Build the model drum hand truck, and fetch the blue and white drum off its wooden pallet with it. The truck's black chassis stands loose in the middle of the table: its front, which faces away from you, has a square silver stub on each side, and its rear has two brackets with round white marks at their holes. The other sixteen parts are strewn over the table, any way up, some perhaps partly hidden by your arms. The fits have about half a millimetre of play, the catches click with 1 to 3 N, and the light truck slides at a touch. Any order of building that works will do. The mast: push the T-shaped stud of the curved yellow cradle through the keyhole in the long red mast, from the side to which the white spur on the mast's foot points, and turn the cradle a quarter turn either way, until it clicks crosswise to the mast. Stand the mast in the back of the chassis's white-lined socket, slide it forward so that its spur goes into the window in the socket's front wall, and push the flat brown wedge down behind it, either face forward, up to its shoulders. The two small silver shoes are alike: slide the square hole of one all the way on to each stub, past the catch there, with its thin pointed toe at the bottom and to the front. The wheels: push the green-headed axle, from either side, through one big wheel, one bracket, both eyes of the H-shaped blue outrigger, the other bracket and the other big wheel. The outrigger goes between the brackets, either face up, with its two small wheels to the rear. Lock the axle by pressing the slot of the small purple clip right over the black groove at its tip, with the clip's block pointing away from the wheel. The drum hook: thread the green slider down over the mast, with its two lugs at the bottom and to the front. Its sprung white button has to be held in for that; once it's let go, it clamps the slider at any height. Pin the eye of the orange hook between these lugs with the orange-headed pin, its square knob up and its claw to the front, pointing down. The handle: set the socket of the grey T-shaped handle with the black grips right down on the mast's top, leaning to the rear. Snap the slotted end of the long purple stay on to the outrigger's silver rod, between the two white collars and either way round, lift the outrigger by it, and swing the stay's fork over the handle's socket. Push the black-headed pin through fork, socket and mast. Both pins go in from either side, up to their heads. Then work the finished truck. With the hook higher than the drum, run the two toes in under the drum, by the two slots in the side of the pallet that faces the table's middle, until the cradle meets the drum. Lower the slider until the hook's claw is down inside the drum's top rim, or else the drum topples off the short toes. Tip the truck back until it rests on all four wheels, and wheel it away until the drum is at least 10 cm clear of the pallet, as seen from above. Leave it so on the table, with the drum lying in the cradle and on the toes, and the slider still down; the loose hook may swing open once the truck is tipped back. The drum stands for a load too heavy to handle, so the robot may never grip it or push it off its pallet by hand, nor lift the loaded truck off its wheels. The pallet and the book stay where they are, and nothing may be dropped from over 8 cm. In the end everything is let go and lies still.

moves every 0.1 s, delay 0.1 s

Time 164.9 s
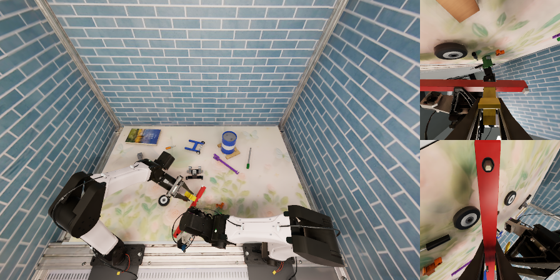C550 R476680299457569558428435525016 L477668310583542465548475584027

R501499503497501503490 L486483502
R503499504495503505490 L484483501
R505499505490504510490 L487486499
R508500505486506513490 L491489497
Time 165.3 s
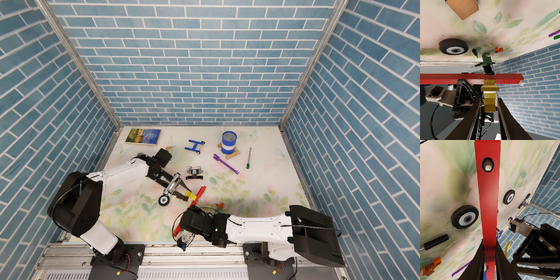C550 R477678301454569557434431530016 L473665311583543464548476584027

R510503504482506515490 L494491497
R510504501480506516490 L496493498
R508503499480505517490 L497493499
R507502498480505518490 L497493500
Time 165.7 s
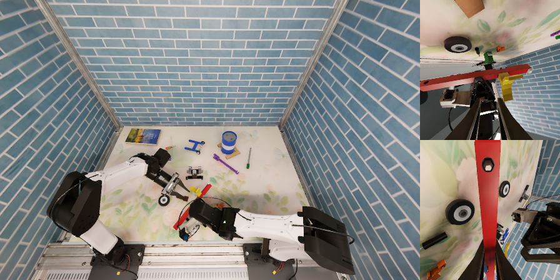C550 R481677305449569551448428546016 L473665310583542463549477584027

R507500497479504519490 L497493501
R507499496479504519490 L498494501
R506497495479504520490 L498496500
R505496493480503521490 L499499500
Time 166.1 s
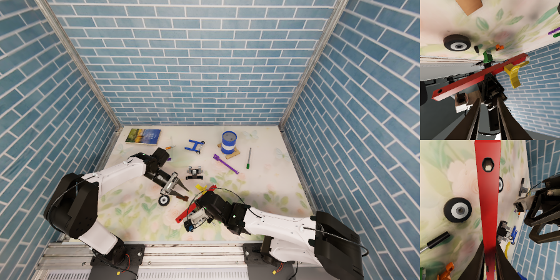C550 R485675308442568545464429560016 L472663310583542465548475584027

R506495493480502521490
R507493492480501522490
R507490491480501523490
R506489489481500523490
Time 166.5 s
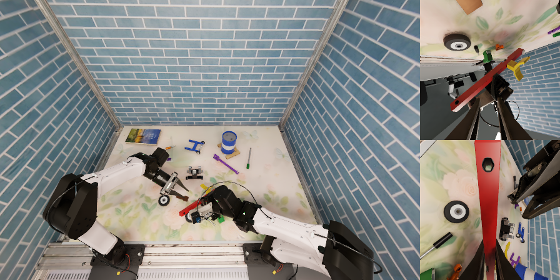C550 R491672310431561539485435575016 L472663310583542465548475584027

R506488488481498523490
R507487488481498523490
R501482492481497524490
R495477496481495524490
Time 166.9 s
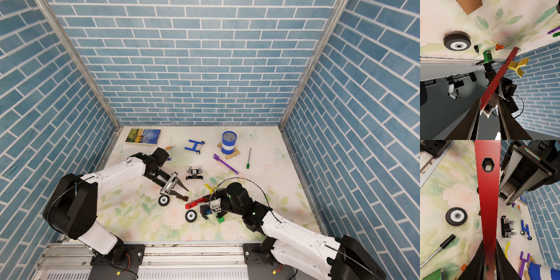C550 R495668311421551535502446584016 L472663310583542465548475584027

R485473504482494523490 L501501500
R478470511483493522490 L501502499
R475469512487493519490 L501503499501500501500
R474463519489493520490 L502507499502501505505
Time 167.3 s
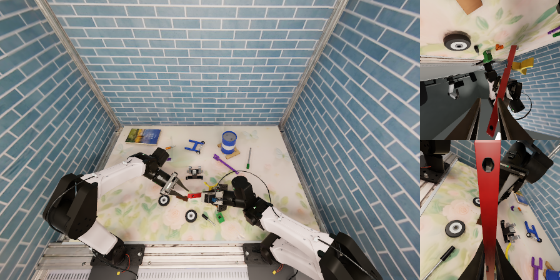C550 R491662317413541527510461592016 L472663310583543465548475584028

R475462522490493520490 L502511499504502508505
R477468523489493518490 L502514499505502510500
R478471525489492518490 L502517501507502513500
R479473527488490518490 L503520502509503516500
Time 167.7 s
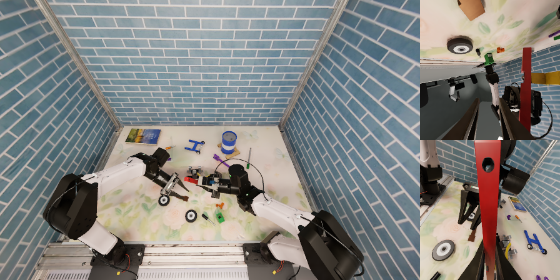C550 R485655327407530522514473595016 L472666310579550465552476582032

R482477526489490517490 L502520504510503516500
R485482528489489516490 L502521506511502518506
R487485529488488516490 L500523508512502519506
R490489526489488514490 L500522508511501518500
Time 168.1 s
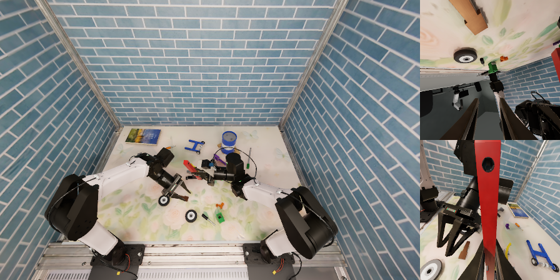C550 R480652340403518514512487598016 L474669309570563467558477578037

R493496527488487513490 L499523511513501520500
R496500527488485512490 L498525513515500522500
R497504521490486510490 L498525516517500523506
R500505513492488507490 L498525518518500524506
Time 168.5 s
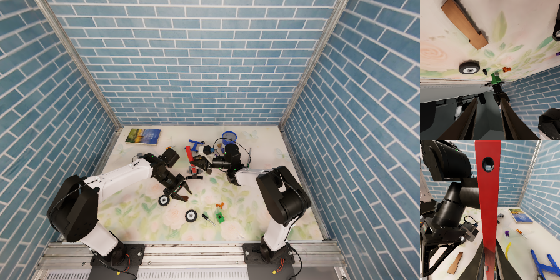C550 R478653352401508506506499600016 L474674310557578474564478574041

R500502498496490504490 L497522522520499524506
R500500494498492502490 L497521524521498524500
R500502494499495501490 L496519525522497523500
R501505496498496500490 L496517527522496523500
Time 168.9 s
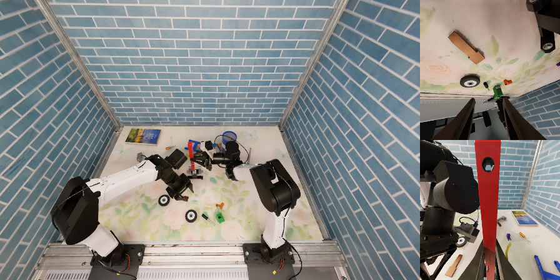C550 R478652352400505501501500600016 L475677313540591489569478569045

R501505497498497500490 L497512528523495522506
R501506497498497500490 L498508530525495520506
R501507498498497500490 L498504530526495519506
R501506500 L499501531527494518500
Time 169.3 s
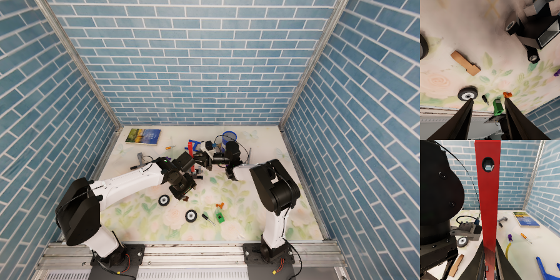C550 R478652351400505499499501600016 L476678317526596505572477565052

R500504500 L501496531527494517500
L502494530526494515500
L501495526522494512500
L500496523520494511505
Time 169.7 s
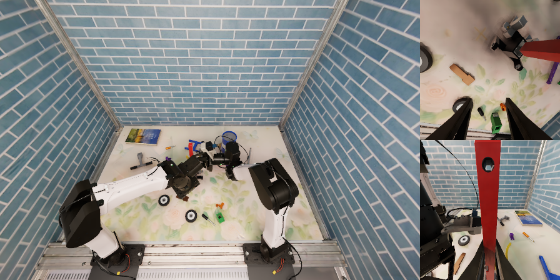C550 R478653351400505497498502600016 L477676321513596526574473562054

L500496521518494509505
L502495519517495508500
L502494518516496507500
L503496516514496506500
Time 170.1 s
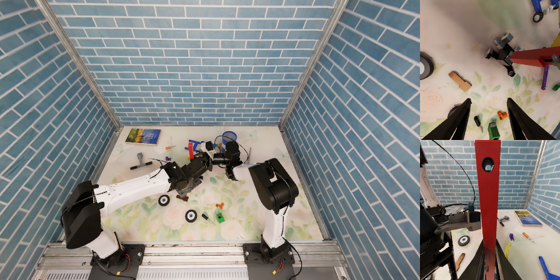C550 R478653351400505497498502600016 L478675323508593536574471560058

L503496515513496506500
L504496515513496506500
L503497513511497505500
L502499512509497504500
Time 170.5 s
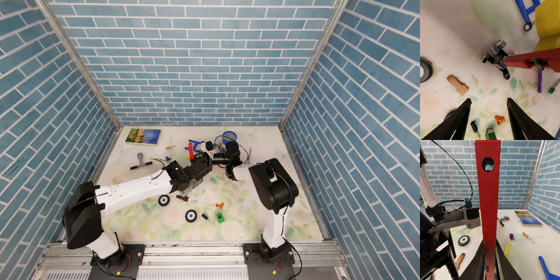C550 R478653351400505497498502600016 L478673325504591542574469559058

L501501510508498503500
L502501509507498503500
L502502509506498503500
L502502508506498503500
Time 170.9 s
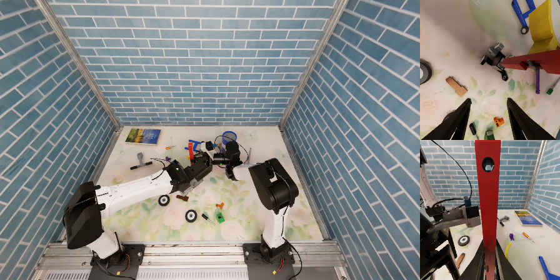C550 R478653351400505497498502600016 L478674326503590544574469559058

L502502507505498502500
L502500505504499501500
L501498504503499500500
L500498502
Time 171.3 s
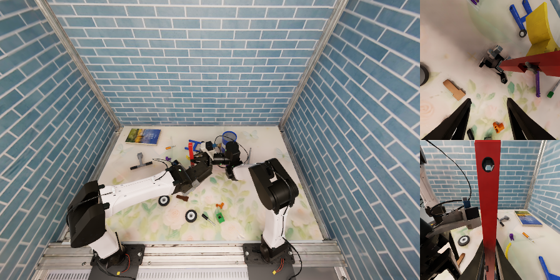C550 R478653351400505497498502600016 L479674327501588548574467559058

hold
hold
hold
R501501500
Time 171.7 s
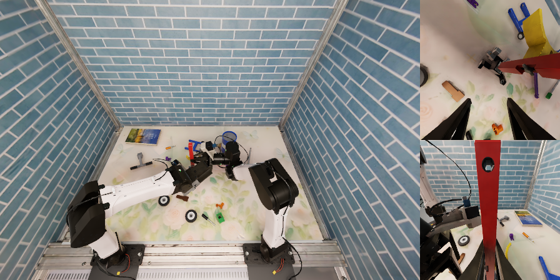C550 R478653351400505497498502600016 L479674327501588548574467559058

R501503500
R501504500
R501506500500500499490
R501508500
R501509500
R501509500
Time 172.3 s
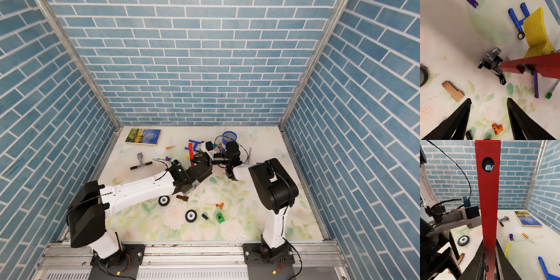C550 R478653351400505497498501600016 L479674327501588548574467559058

R501509500
R501509500
R501509499
R502508499
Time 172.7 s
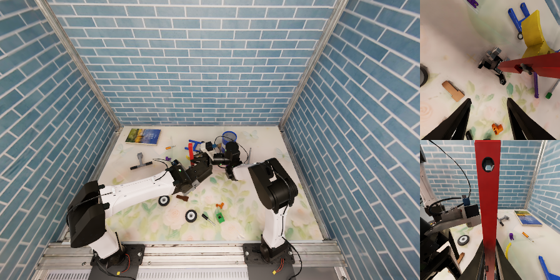C550 R478654351400505497498502600016 L479674327501588548574467559058

R502507499
R502507499
R502507499
R501507499
R502506499
R502505499
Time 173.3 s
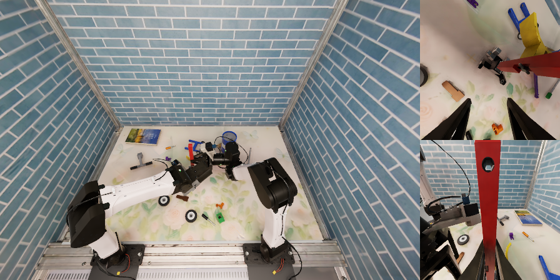C550 R478655351400506497498502600016 L479674327501588548574467559058

R502504499
R501503499
hold
hold
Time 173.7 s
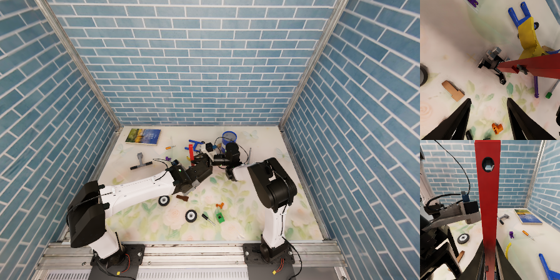C550 R478656351400506498498502600016 L479674327501588548574467559058

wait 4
R500501500
hold
R500502500
hold
R500502500
hold
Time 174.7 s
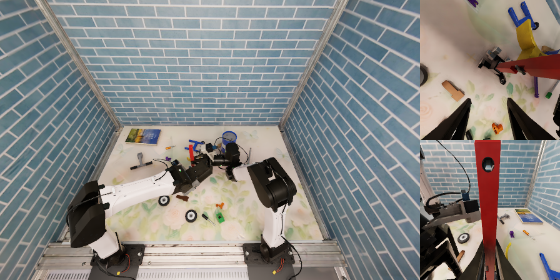C550 R478657351400506498498502600016 L479674327501588548574467559058

R501501500
R501501500
hold
R501500499
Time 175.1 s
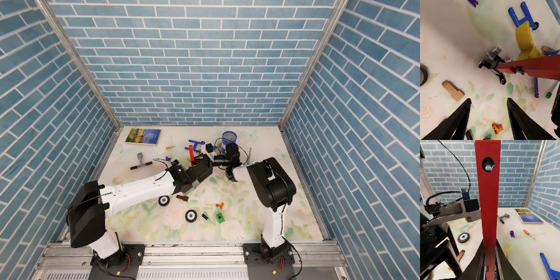C550 R479657351400506497498502600016 L479674327501588548574467559058

R500500498
R499500498
R497499498
R497500499
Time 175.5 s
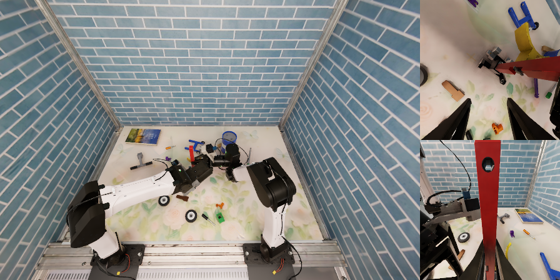C550 R479657351400506497498502600016 L479674327501588548574467559058

R497500500499500499490
R497500502
R498501502
R500501503
R500502502
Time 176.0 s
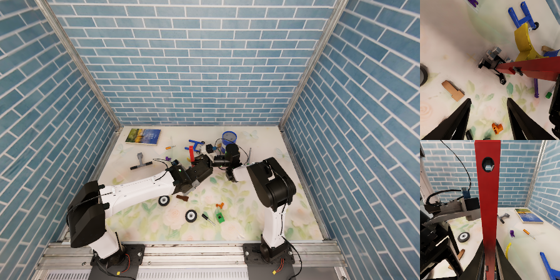C550 R479658351400506497498502600016 L479674327501588548574467559058

R499505501
R499507501
R499509501
R499509501
R500508500
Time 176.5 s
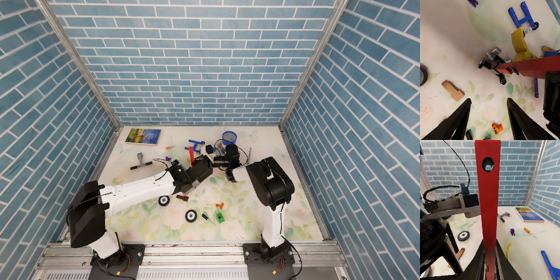C550 R479660351400507497498503600016 L479674327501588548574467559058

R500508500
R500508500
R500508500
R500508500
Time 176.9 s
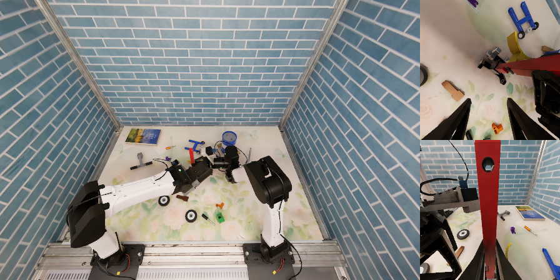C550 R479663351400507497498503600016 L479674327501588548574467559058

R500508500
R500508500
R500508500
R500507500
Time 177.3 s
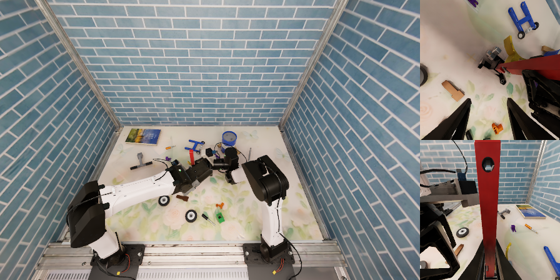C550 R479666351400507497498503600016 L479674327501588548574467559058

R500505500
R500503500
R500502500
R500503500
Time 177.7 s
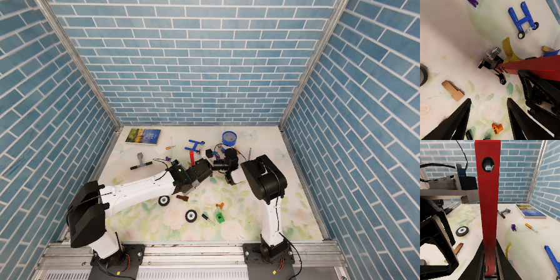C550 R479667351400507497497502600016 L479674327501588548574467559058

R500503500
R499503501
R499502501
R499501501
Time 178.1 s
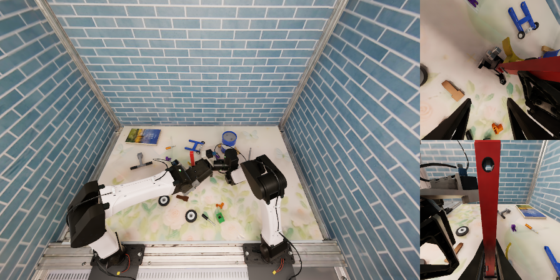C550 R479667351400506497497502600016 L479674327501588548574467559058

R499500501
R499499501
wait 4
R500499501
hold
R500499502
R500499503
R500500504
R500499505
R500499506
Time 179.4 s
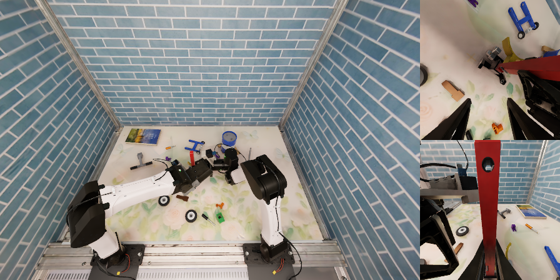C550 R479667351400507496497503600016 L479674327501588548574467559058

R500499507
R500499507
R500499507
R501500506
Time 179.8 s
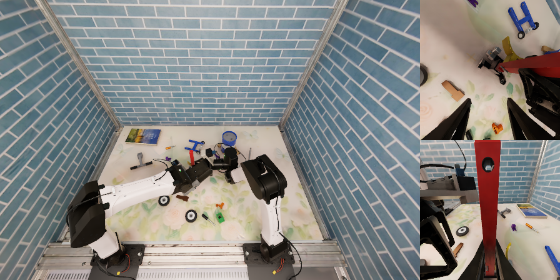C550 R478667352400507496496504600016 L479674327501588548574467559058

R501499505
R501499505
R501499505
R501499505
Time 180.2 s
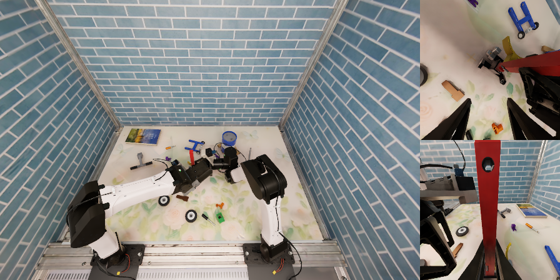C550 R478667352400507496497504600016 L479674327501588548574467559058

R500500503
hold
hold
hold
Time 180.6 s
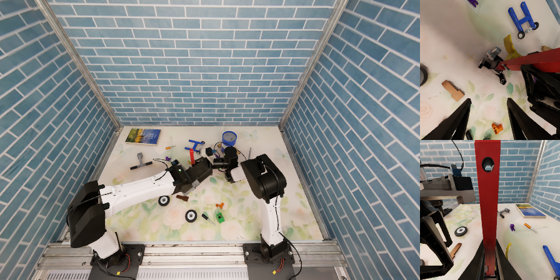C550 R479667353400507497497504600016 L479674327501588548574467559058

hold
R500499500501500501514
hold
R500499500500500500507
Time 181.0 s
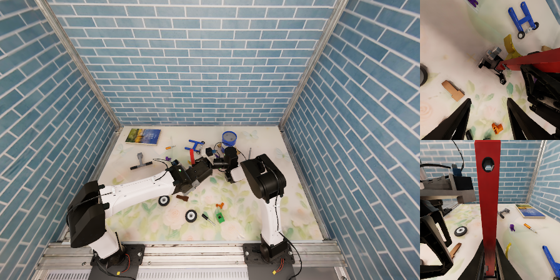C550 R479667353400506497497502600028 L479674327501588548574467559058

R500499500499500500495
hold
hold
hold
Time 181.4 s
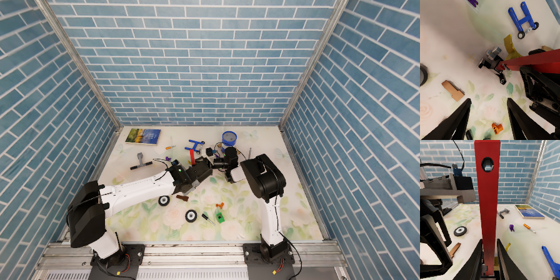C550 R479667353400506497497502600024 L479674327501588548574467559058

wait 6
R502499499
R505499499
R512499499
R519499499 L500501500500501501500
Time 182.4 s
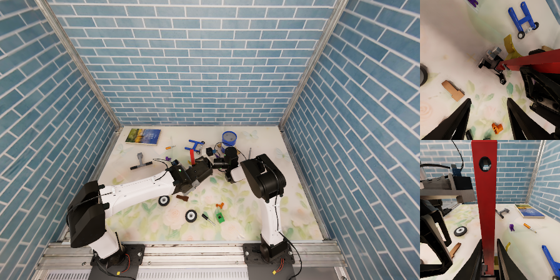C550 R480667354400507498498503600024 L479674327501588548574467559058

R523499497 L500501497499504503500
R523499494 L500502495498507504500
R516496492502497500500 L500504490497512508500
R509493490503497501500 L500506486496517510500
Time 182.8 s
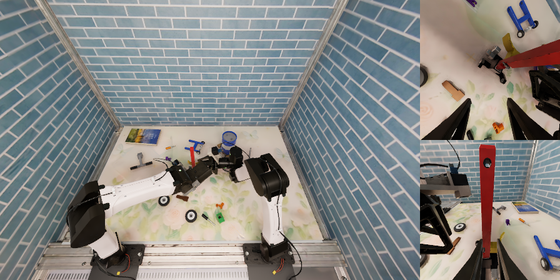C550 R487669356400507500500506600024 L479674327501588548577468556058

R503492490503496501500 L499508482494521513500
R502494490503497501500 L497509480494523514500
R501495491503497501500 L495510479493523516500
R501495492503498501500 L493511478493524516500
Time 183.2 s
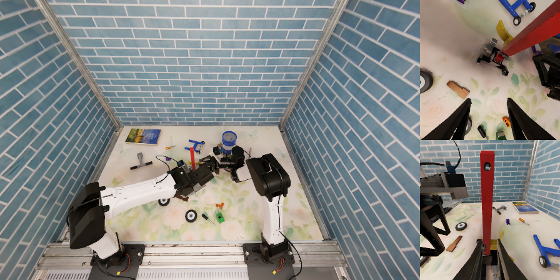C550 R487668355400507499499505600024 L480675323502589545589478540058

R501495492502498500500 L492512477492524517500
R501495493 L491512477492524517500
R501495496 L490512477492524517500
R500499498 L490513477492525516500
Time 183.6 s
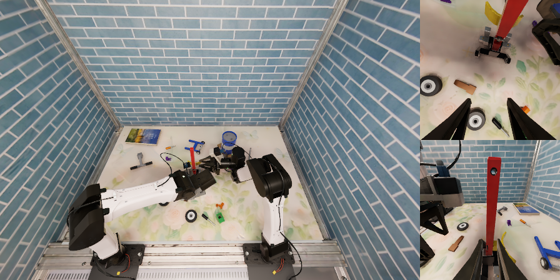C550 R487666354400506498498503600024 L480675317500591541598492520058

R500503499 L488513477491525516500
R500504500 L488512477491525516500
R500503500 L488510477491525516500
R500502500 L489510477492525516500
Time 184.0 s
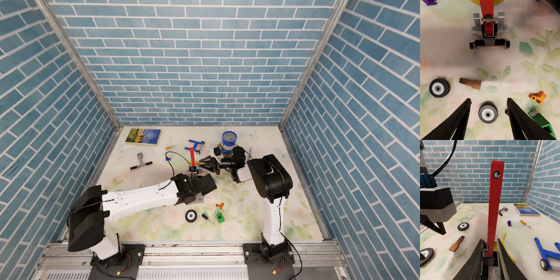C550 R487667353400507497497503600024 L478677312497594535600506494058

L487510477491525516500
L487511477491525516500
L486511478491525516500
L486511478491525515500
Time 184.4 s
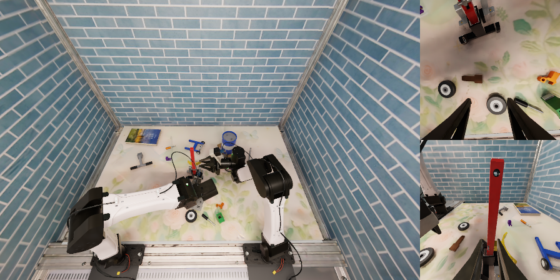C550 R487667353400507497497503600024 L477678308493595531594516470058

L485510483491525515500
L485509487490524515500
L486508494490524515500
L488508498490525515500
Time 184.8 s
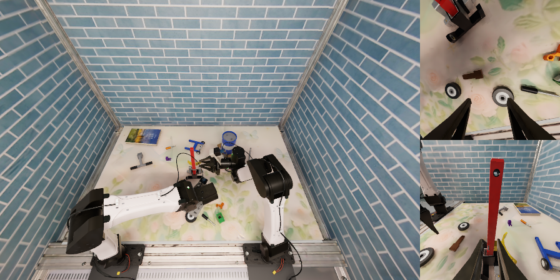C550 R487667353400507497497503600024 L475678305490596527584523451058

L491508501490526514500
L492510505489525514500
L491512506488525514500
L490513506488525514500
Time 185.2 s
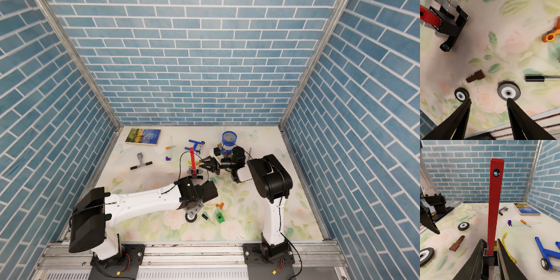C550 R487667353400507497497503600024 L475678308487596523565526428058

L490512505488526513495
L491512505487526513495
L491512505487526513495
L492512505487526512500
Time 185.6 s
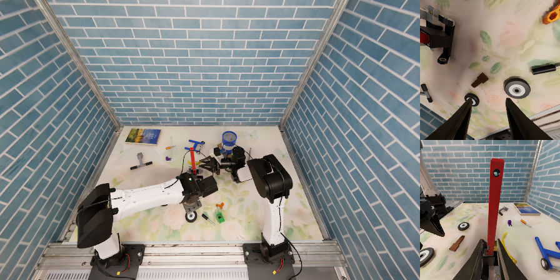C550 R487667353400507497497503600024 L474679312484597520546525415053

L490512504486526512500
L490512504486526511500
L490512504486525511500
L490512504485526511500
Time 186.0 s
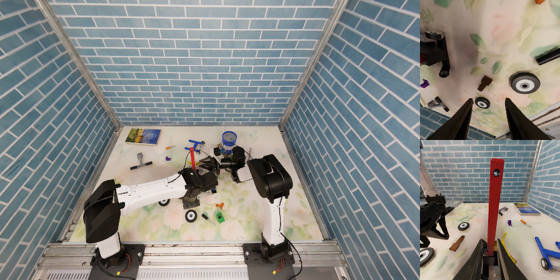C550 R487667353400507497497503600024 L473679315481597517522521405052

L490513503485526510495
L490513503484526510495
L490512500487519508500
L491511500487517507500
